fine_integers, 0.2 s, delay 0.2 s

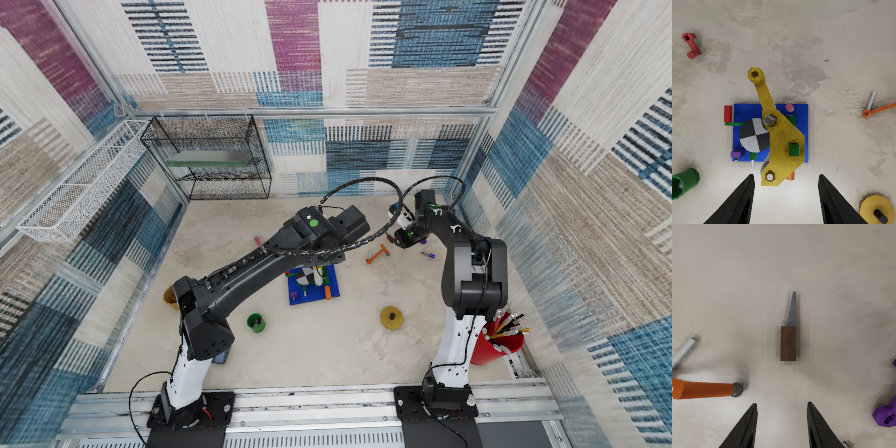R 464 -295 54, 32 22 -92, 49 -87 -4, 34. L 321 -25 209, 47 9 -88, 17 -99 -1, 46. Camera -45 -60 794, 62 -1 -78, -3 -100 -1
46447,-29503,5445,-28585,-7344,-5630,3429,32092,-2529,20938,-29814,-2496,-7573,4606

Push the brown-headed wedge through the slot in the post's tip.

47545,-29551,5673,-28699,-7321,-6177,3534,32089,-2533,20933,-29827,-2518,-7563,4703
